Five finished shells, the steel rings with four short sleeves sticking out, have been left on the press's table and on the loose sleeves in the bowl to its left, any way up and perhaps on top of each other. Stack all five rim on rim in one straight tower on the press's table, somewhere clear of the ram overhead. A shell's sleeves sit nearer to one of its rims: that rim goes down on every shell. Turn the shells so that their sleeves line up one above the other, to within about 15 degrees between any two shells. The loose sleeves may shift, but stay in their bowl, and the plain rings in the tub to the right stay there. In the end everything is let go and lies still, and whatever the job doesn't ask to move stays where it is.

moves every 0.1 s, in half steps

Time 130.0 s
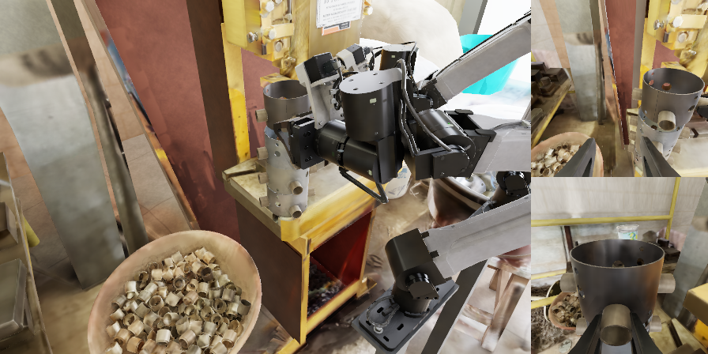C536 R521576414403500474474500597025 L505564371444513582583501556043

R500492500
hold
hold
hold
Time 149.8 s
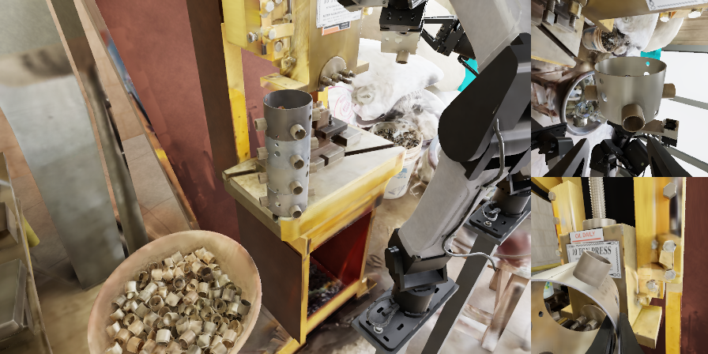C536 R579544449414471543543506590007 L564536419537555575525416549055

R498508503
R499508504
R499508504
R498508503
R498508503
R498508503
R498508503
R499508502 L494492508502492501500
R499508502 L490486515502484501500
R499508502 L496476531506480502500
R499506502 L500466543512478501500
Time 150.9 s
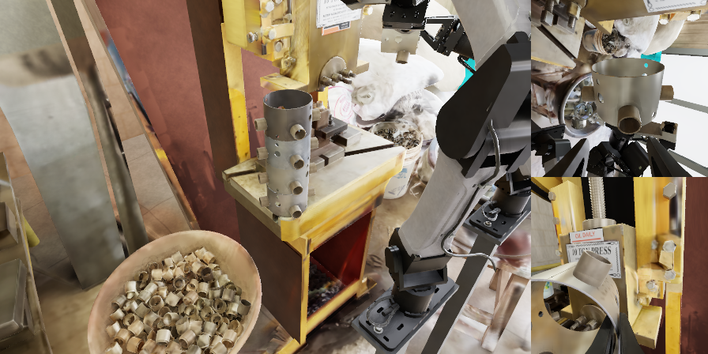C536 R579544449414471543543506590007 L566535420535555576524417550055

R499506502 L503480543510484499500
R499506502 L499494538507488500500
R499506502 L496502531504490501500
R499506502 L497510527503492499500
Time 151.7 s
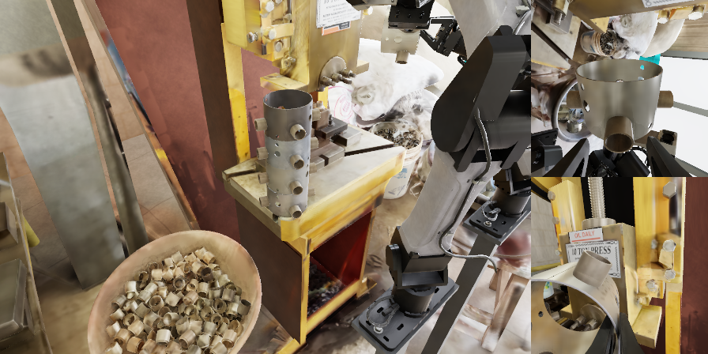C536 R579544449414471543543506590007 L569537426534555576523416550055

R500504500 L502504516503498499500
R500504500 L500506514
R500504500 L498506513
R500504500 L497506512
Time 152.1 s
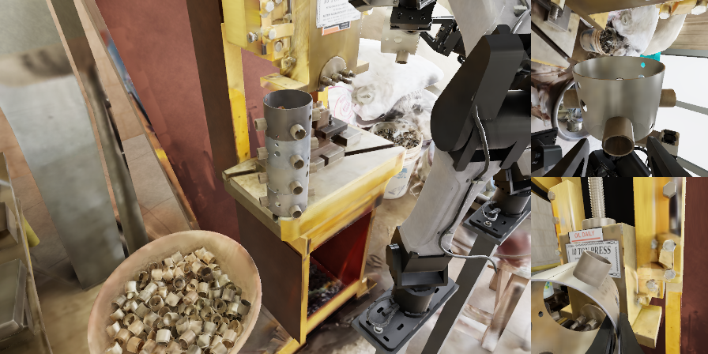C536 R579544449414471543543506590007 L571537426535555576523416550055

R500504500 L493500510
R498504499 L493500510
R498504499 L493502510
L493502510
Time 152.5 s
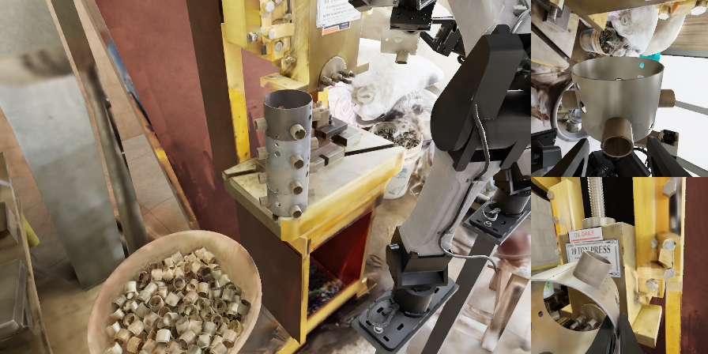C536 R579545449414472543543506590007 L571538426535555576523416550055

L493500507
L495496504
L496496502
hold
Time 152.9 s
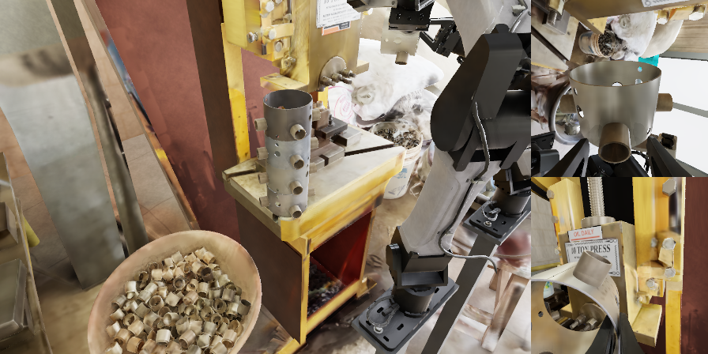C536 R579545450414472543543507590007 L570538428533554577522416549055

hold
hold
hold
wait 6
L501498496498502499460
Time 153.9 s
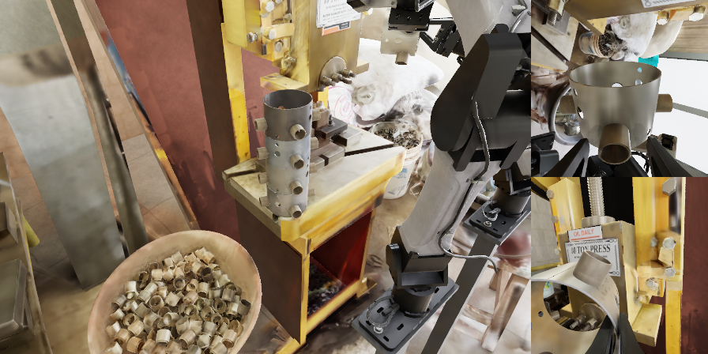C536 R579545450414472543543507590007 L570538428533554577522416549046

L502498497498502499460
L502498497498502499463
L501496498500502500475
L501496498500502500475
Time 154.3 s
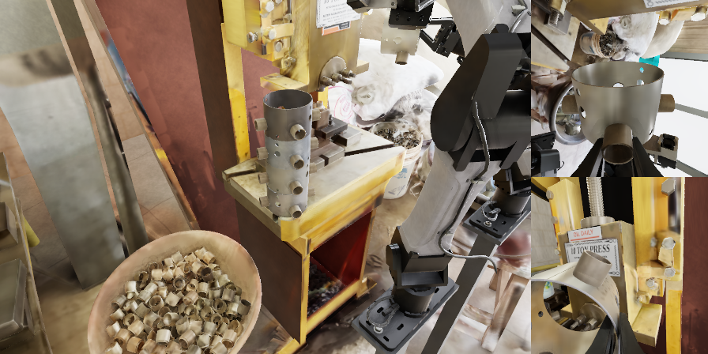C536 R579545450414472543543507590007 L570538428533555577522416550025

L501496498500502500475
R497508501497500498537 L501496498
R496516502495498497537 L501496498
R507516490496496495526 L502494501
R517516478498492496500 L502482508510502499490
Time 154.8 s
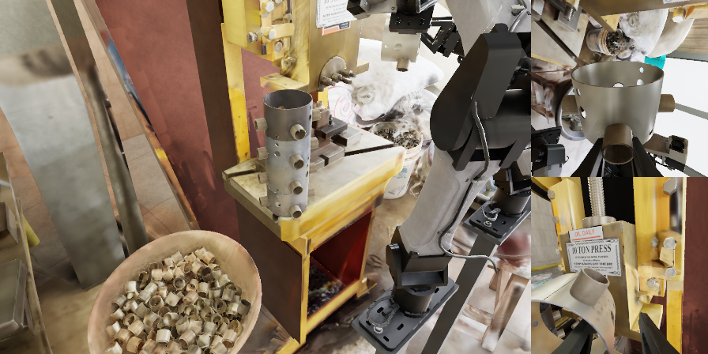C536 R580545449414472542542506590043 L570541426533559574522419555025

R533518469497492498500 L501470513514502500490
R543522468496494499500 L501466513517502499490
R539520478494496501500 L487464508522500507490
R530516487494498501500 L472468503525498517490
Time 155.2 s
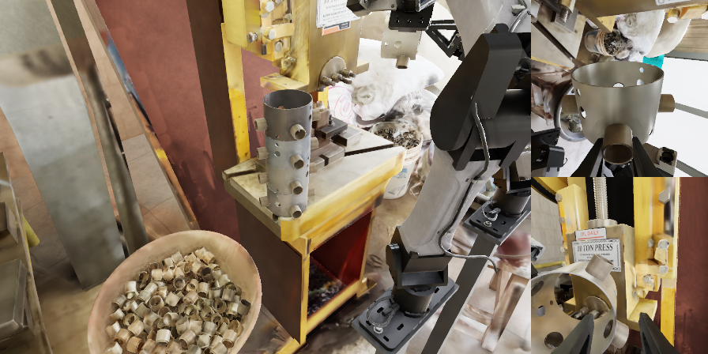C536 R587546445415470543544504590043 L569540426533557575523418552025

R516512494493498500500 L458474494528498526490
R507512500492498502500 L451478487530500534490
R501514503490498501500 L440484475532498543490
R499516504490500501500 L431484471534498549490
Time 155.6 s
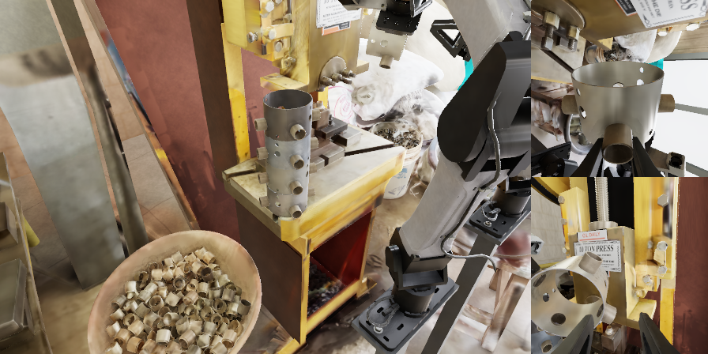C536 R588545444415470542544503590043 L562540424525555580534418545025

R501516506490500501500 L427486466536496555490
R501516506490500501500 L423482463538496559490
R500518507490500501500 L428480460538498562490
R500518507490500501500 L432480457538498562490
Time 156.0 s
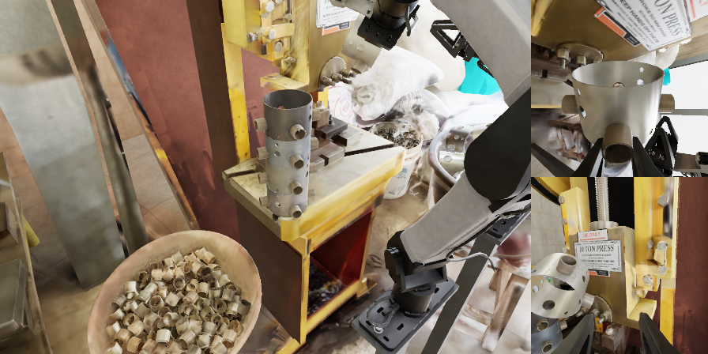C536 R588545444415470542544503590043 L552541417513551585551423538025

R501514506490500501500 L443482455538500562490
R501510506493500500500 L452482453539502560490
R501508506493500500500 L456484454538502562490
R501508506 L458484458538504562490
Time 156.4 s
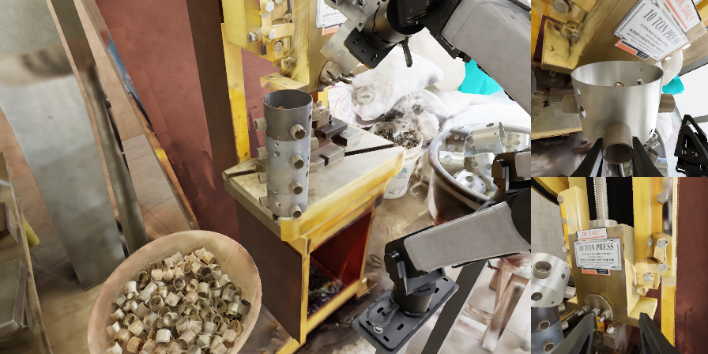C536 R588546444415470543543505590043 L542543407498540591571436530025

R499508504 L459482463537502563490
R499506504 L458482465537502563490
R501504503 L459484468534500564490
L461482469534500564490
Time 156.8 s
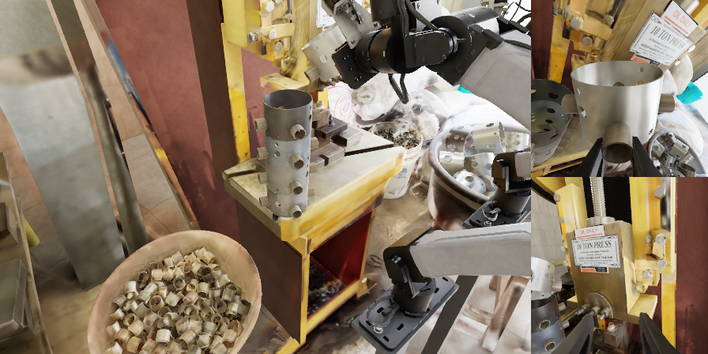C536 R588547445415472543543507590043 L534546400487530594582450527025

L464484474531500562490
L468484476528500559490
L470488480524500557490
L471490483522500553490
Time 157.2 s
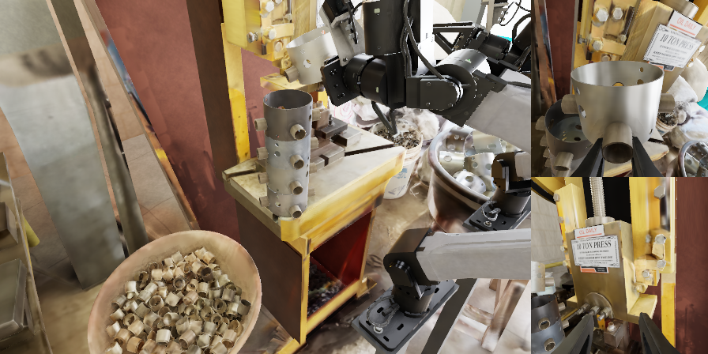C536 R589547445415472544543507590043 L526549394476516596591470528025

L472494488518500548490
L474494492516500544490
L475496498514500540490
L477500499513500535490
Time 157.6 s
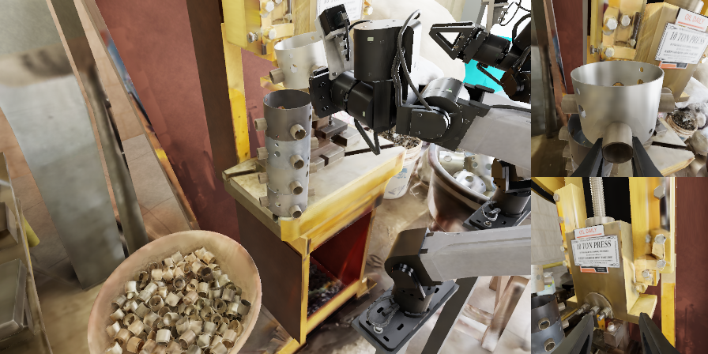C536 R589547445415472544543507590043 L520552392472509596594483529025

L474504502511498531490
L475506505509498526490
L479502506507500522490
L481500504507500519490
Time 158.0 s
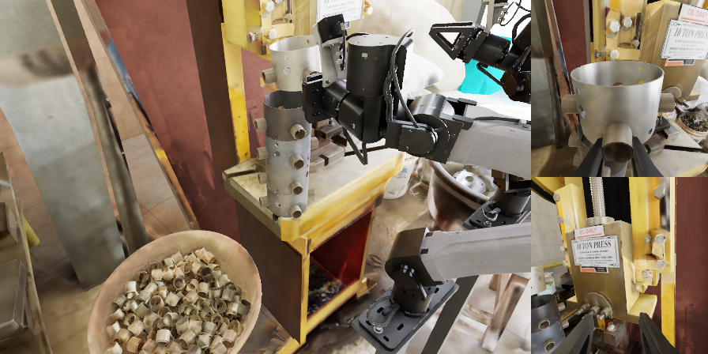C536 R589547445415472544544507590043 L517554393471504596595491530025

L481504504506498516490
L486508503506498513490
L486508503506498513490
L486508503506498513490
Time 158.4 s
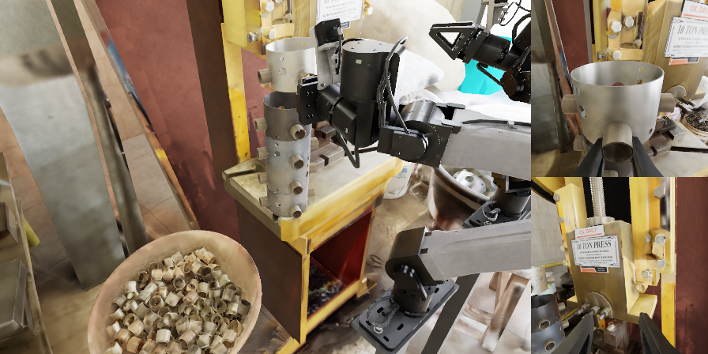C536 R589547445415472544543507590043 L515555393470502596595495530025

L484510502505498511490
L487514501504498508490
L490512501504498508490
L494508501503498507490
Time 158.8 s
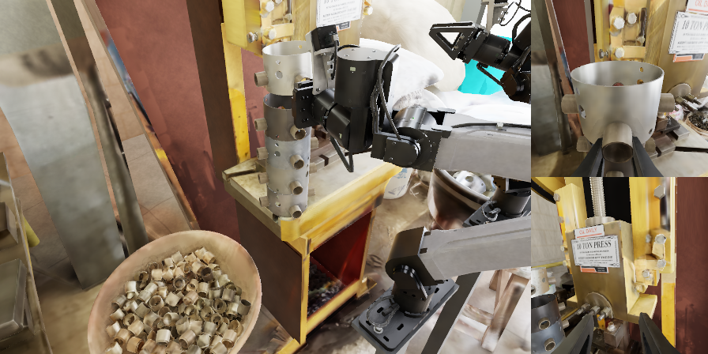C536 R589547445415472544543507590043 L513557394470502595595497530025

L496504499504498505490
L496502499504498505490
L496502499504498505490
L496502499504498505490
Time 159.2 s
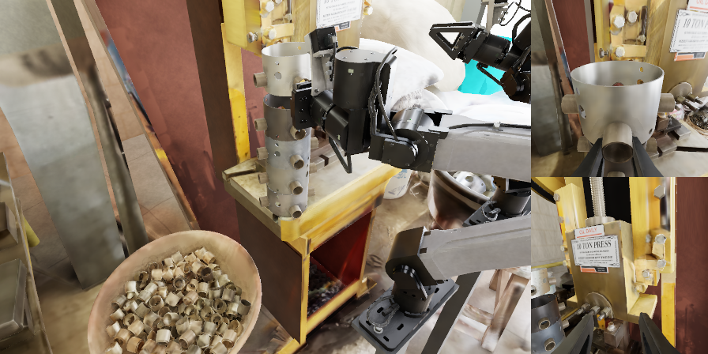C536 R589547445415472544543507590044 L513557394470501595595497530025

hold
hold
hold
hold
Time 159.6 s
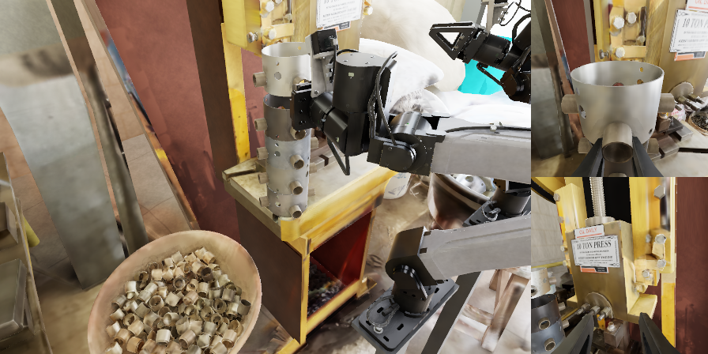C536 R589547445415472544543507590044 L512557394470500595595499530025

hold
hold
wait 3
L502508508502504501490
L502514516506506506490
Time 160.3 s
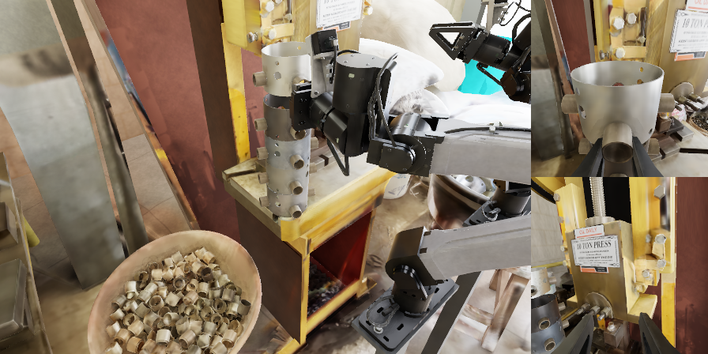C536 R589547445415472544543507590044 L512558394470499595595499530025

L499522519506506506490
L498518518504506505490
L497508515504506505490
L499502512504504505490
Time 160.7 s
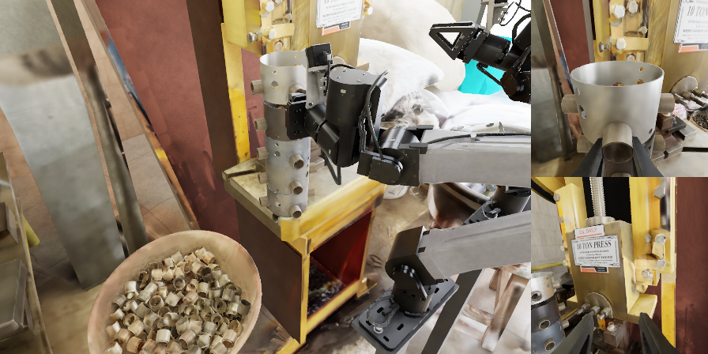C536 R589547445415472544543507590044 L511563396471498596596500529025

L503502509502504501490
L506502506
L507502507
L507504507498504499490
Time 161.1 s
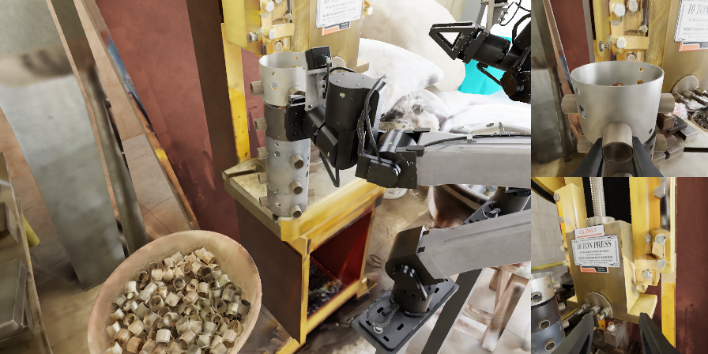C536 R589547445415472544543507590044 L511563396471497596596500529025

L507504507
L506504506
L506508506
L506510506
L506510506
L506506506
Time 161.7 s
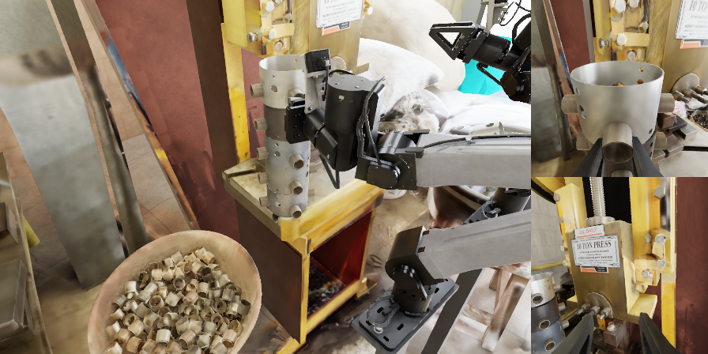C536 R589547445415472544543507590044 L511564396471498596596500529025

L506502506
L506502506
L506502506
L504502505
hold
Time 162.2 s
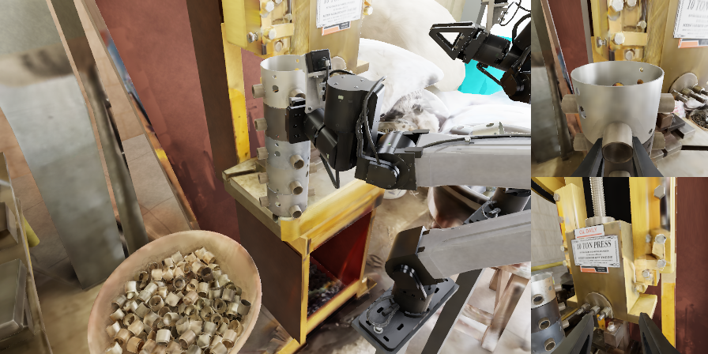C536 R589547445415472544543507590044 L511565396472498596596499528025

hold
hold
hold
L499526502495500489531
L498550503489500481531
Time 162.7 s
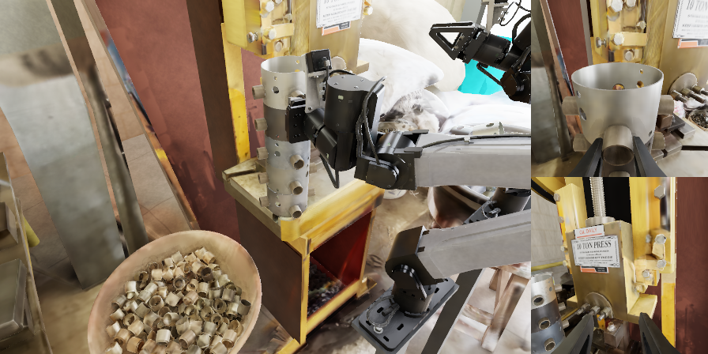C536 R589547445415472544543507590044 L511564397473498596596500527041

L507544490491502482526
L513542477492504480500
L519542460491506477500
L523542451492506473500
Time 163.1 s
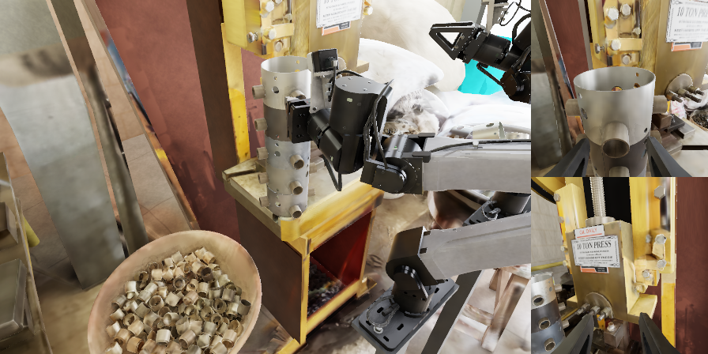C536 R589547445415472544543507590044 L513562393473495596596503527055

L525526452491506470500
L526510457492506468500
L524488463492504468500
L527460467494504470500
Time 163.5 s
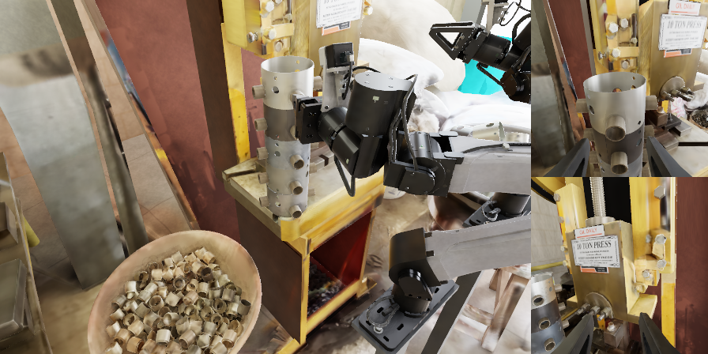C536 R589547445415472544543507590044 L516557386473495596596504528055

L524454475495504475500
L518460481496502478500
L509478487496500481500
L501488488498498482500
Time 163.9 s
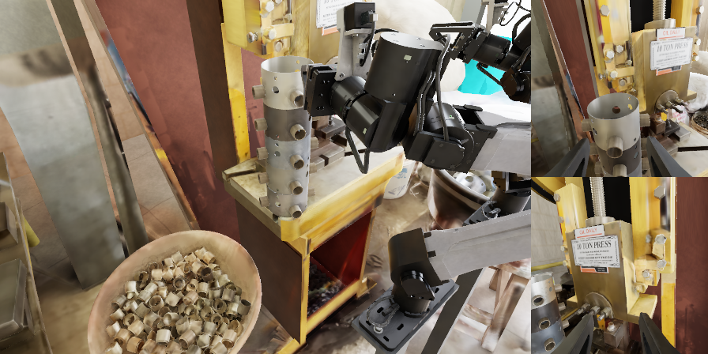C536 R589547445415472544543507590044 L519545383473492596596510527055

L496508492496498478500
L493518496495498475500
L492524497496500473500
L491528496496498473500
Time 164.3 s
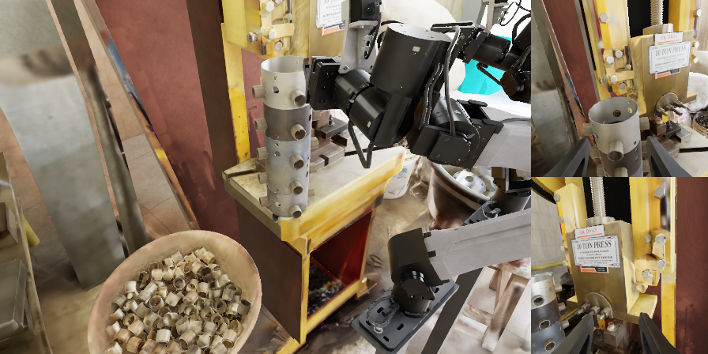C536 R589547445415472544543507590044 L520543382474492596596511527055

L489528498496498473500
L488528497496498473500
L489528498496498473500
L492526497497500476500
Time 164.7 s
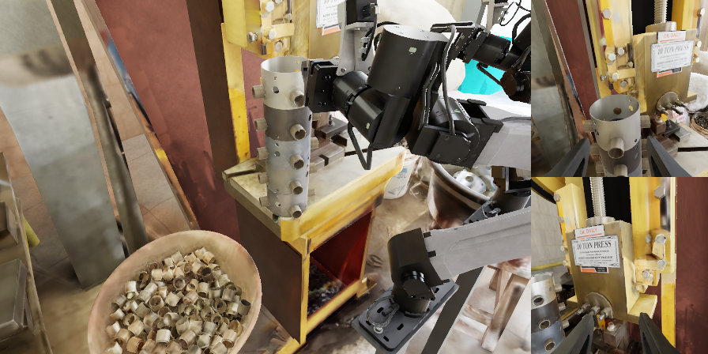C536 R589547445415472544543507590044 L519544382473494596596508528055

L496522499497500479500
L497516501498500484500
L500512500498500489500
L500508500499500494500
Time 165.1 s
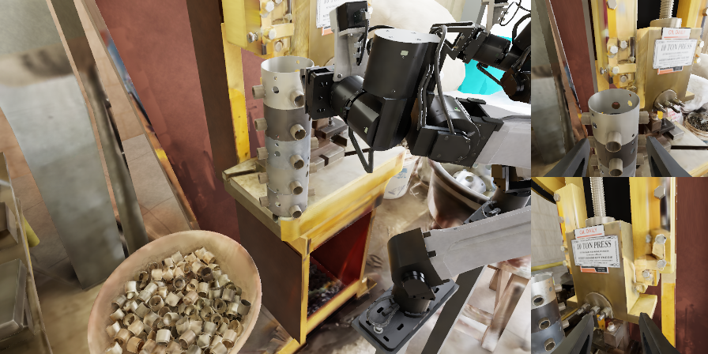C536 R589547445415472544543507590044 L518546382472497596596501528055

hold
hold
hold
hold
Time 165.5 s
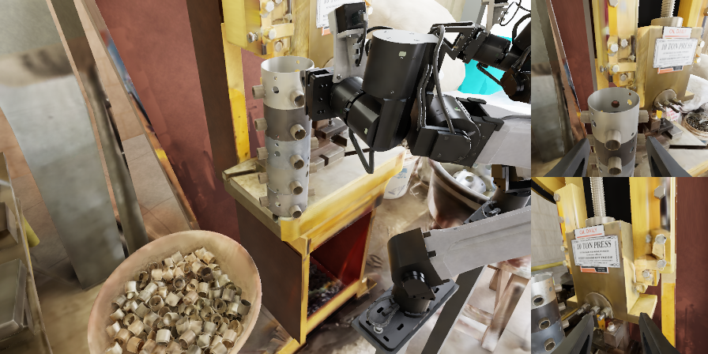C536 R589547445415472544543507590044 L518547382472497596596500528055

hold
hold
hold
hold
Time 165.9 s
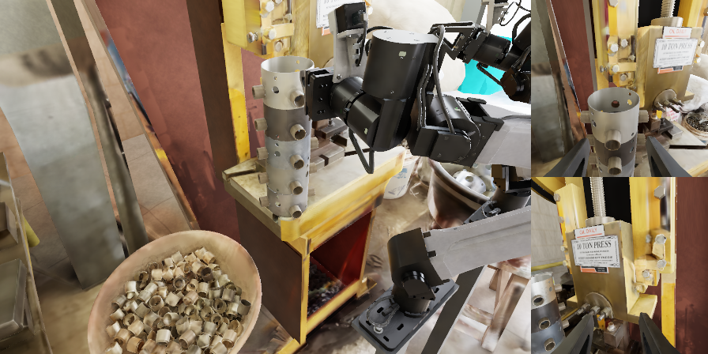C536 R589547445415472544543507590044 L518547382472497596596500528055

hold
hold
hold
hold
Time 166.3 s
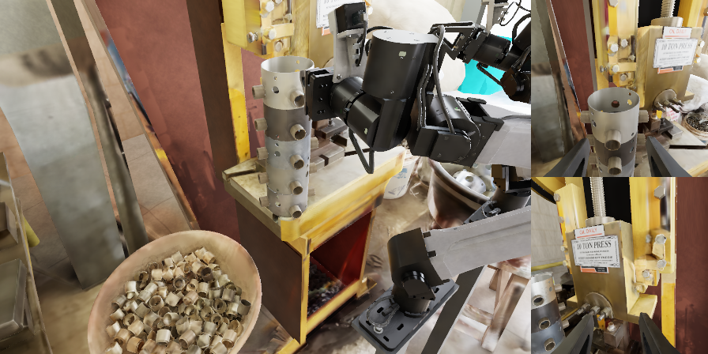C536 R589547445415472544543507590044 L518547382472497596596500528055

hold
hold
hold
hold
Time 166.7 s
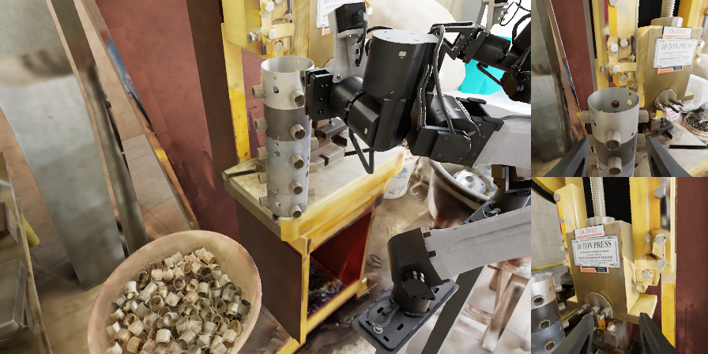C536 R589547445415472544543507590044 L518547382472497596596500528055

done
